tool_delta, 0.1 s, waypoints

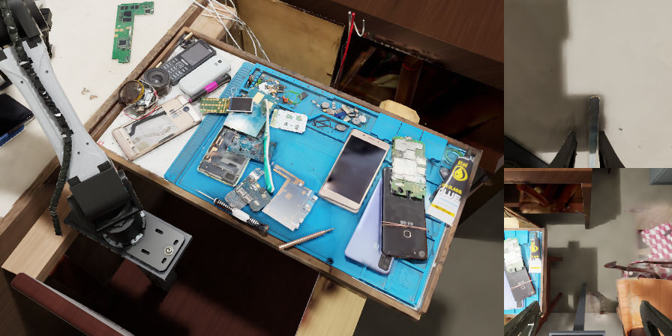R 495 401 178, 24 87 43, 88 0 -48, 93. L -441 692 635, 2 100 0, 100 -2 8, 23. Camera 709, 0 88 47, 100 0 0

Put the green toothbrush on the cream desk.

R500500500 L500496499502500498501
